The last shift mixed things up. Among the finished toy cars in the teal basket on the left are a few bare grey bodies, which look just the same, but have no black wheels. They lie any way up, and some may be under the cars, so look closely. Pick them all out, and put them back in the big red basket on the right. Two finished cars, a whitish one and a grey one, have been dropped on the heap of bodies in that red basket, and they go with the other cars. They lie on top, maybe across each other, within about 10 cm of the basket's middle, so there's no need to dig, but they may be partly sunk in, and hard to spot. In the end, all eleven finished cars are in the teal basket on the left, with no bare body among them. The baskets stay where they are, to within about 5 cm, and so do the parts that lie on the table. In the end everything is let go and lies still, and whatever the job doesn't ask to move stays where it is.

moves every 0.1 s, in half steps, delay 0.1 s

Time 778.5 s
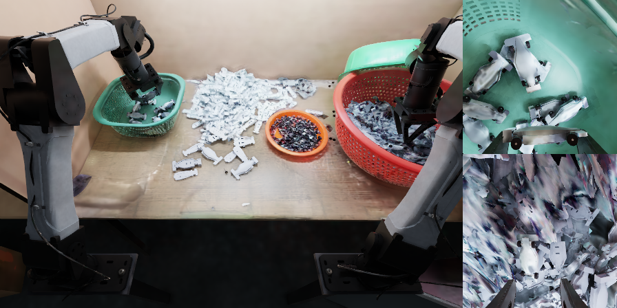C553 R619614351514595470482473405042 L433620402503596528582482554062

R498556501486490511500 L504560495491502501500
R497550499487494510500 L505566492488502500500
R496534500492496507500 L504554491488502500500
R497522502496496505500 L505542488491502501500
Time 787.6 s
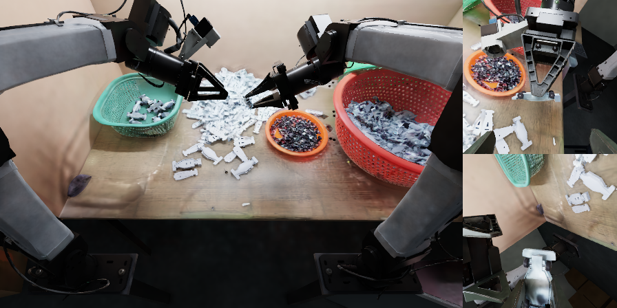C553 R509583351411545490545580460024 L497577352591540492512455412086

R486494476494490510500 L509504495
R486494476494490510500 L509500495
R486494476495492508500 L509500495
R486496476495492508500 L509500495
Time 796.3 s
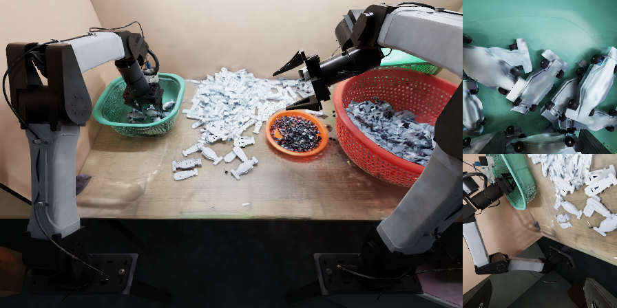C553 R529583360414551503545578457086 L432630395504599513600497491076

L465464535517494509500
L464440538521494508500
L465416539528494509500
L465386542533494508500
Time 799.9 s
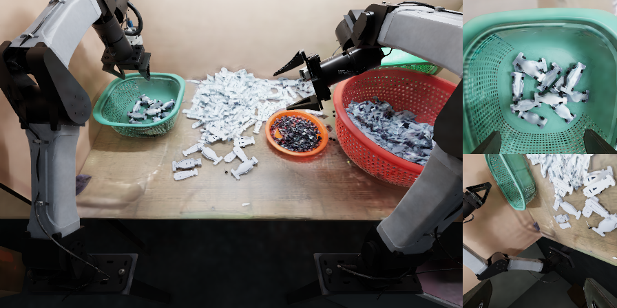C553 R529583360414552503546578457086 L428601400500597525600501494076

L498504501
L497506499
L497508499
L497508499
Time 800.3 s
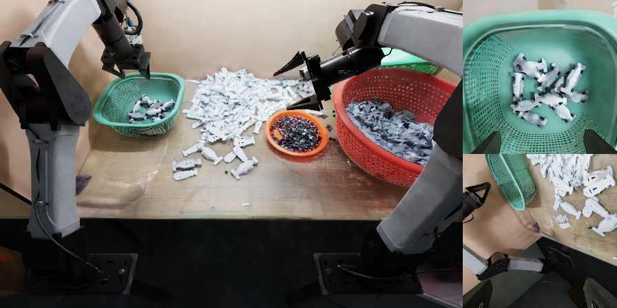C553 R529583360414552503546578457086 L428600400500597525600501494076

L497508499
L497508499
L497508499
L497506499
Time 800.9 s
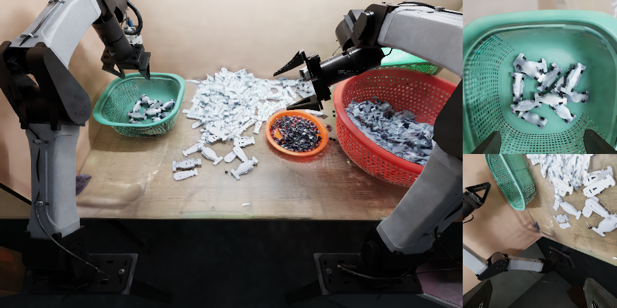C553 R529583360414552503546578457086 L428600400500597525600501494076

done
